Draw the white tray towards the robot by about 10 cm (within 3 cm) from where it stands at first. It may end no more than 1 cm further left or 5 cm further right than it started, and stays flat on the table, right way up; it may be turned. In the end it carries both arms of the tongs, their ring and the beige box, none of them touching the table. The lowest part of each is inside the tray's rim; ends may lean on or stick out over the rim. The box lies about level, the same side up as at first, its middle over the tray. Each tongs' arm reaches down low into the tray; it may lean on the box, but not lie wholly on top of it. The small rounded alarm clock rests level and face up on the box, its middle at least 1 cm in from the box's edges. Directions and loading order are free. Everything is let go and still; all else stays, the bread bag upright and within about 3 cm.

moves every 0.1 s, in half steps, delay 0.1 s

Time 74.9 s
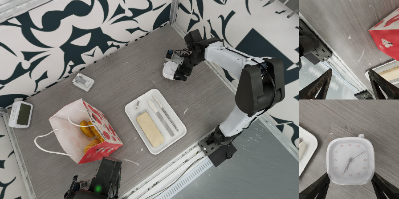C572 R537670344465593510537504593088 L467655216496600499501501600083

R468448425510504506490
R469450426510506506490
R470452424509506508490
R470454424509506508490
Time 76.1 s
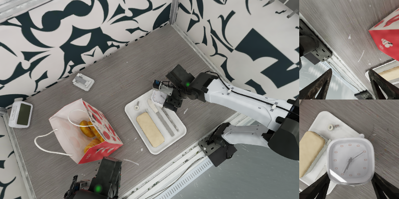C572 R521664304465593512535501594088 L467655216496600499501501600083

R480468423505512508490
R482470424503512507490
R485470424503512507490
R483468427503512507490
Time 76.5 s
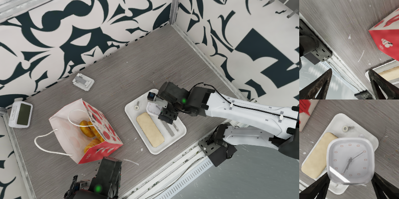C572 R516662290465593513534500594088 L467655216496600499501501600083

R484468428503514507490
R483464430503514507490
R479462432503514509490
R483460460503514509490
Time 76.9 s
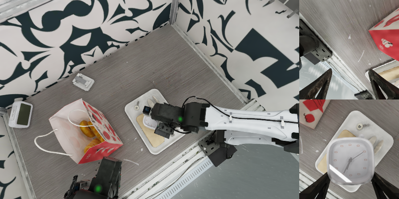C572 R512662275466593512533499594088 L467655216496600499501501600083

R481468471504514512490
R480478475503514509490
R481482474503512509490
R481490481502508511490
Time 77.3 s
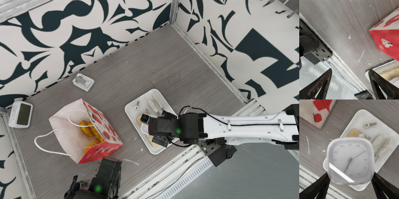C572 R511663268467594514535499593088 L467655216496600499501501600083

R484490499503508514490
R485492509505508515490
R490498508504506512490
R493502507503504509490
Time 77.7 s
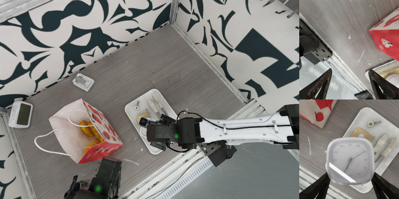C572 R509665266467593514537499593088 L467655216496600499501501600083

R492498505504504512490
R492498505504504512490
R492498505504504512490
R492492505502502511490
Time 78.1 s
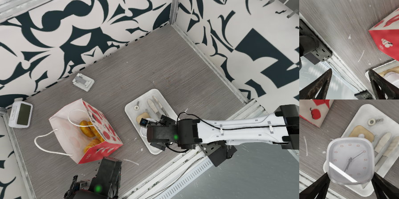C572 R509668266466593515538499592088 L467655216496600499501501600083

R497490505502502508490
R500490504501502506490
R501490506
R501488506
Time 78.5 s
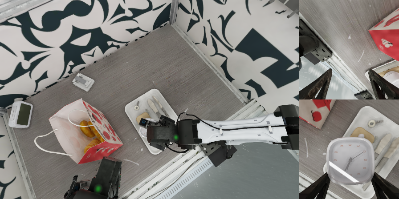C572 R508668266465592515538499592088 L467655216496600499501501600083

R502488504
R502488504
R502490504
R502490504
R499490502
R496490502
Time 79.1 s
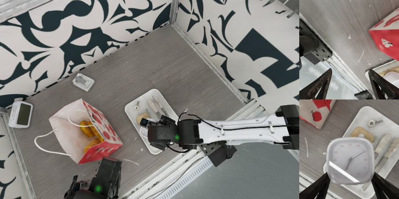C572 R509668266464592516538499592088 L467655216496600499501501600083

R496492502
R496494502
R497494501
R497496501
R497496501
R497496501
R498496499
R498496499
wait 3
R497498501
R497498501
R497498501
R497498501502500501514
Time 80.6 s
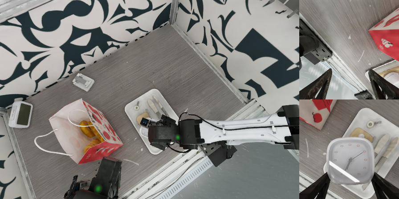C572 R509667266463592516539499592088 L467655216496600499501501600083

R498498499500500500505
hold
hold
R512504496
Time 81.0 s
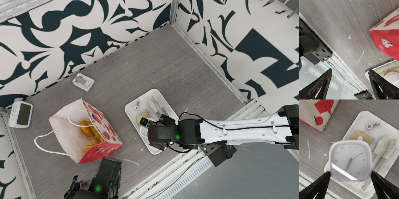C572 R508666266462591517539499592091 L467655216496600499501501600083

R520502491
R536492485
R551486480
R567462477500498493500
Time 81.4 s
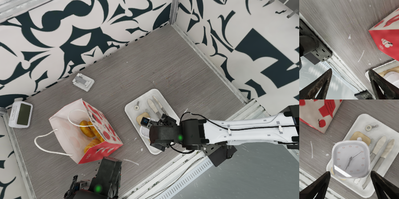C572 R509663265459590517539501592091 L467655216496600499501501600083

R576444478500500488500
R581424478501500487500
R576408478501502487500
R562446488503502485500
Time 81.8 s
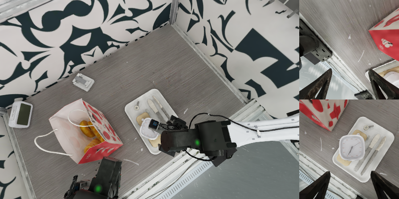C572 R516650261456589515538502593091 L467655216496600499501501600083

R550488496502504482500
R537522505503504481500
R525526502502502482500
R516522501501500487500
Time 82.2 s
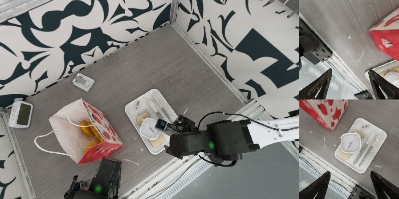C572 R521643260458589516539502592091 L467655216496600499501501600083

R513520499502500489500
R508518498501500491500
R506514499502498494500
R504512500
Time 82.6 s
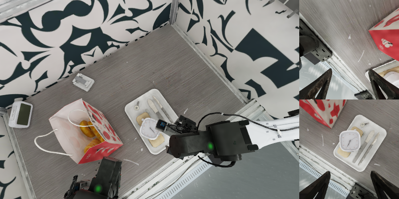C572 R522644260461591517539500592091 L467655216496600499501501600083

R504510500
R502506501
hold
hold
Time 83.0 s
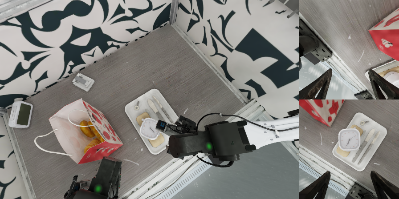C572 R523645260463591517539499592091 L467655216496600499501501600083

hold
hold
hold
hold
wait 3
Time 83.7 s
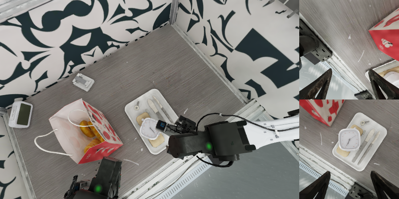C572 R523645260463591517539499592091 L467655216496600499501501600083

hold
hold
hold
hold
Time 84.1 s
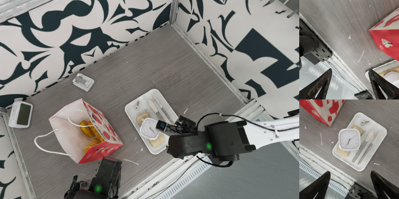C572 R523645260463591517539499592091 L467655216496600499501501600083

done
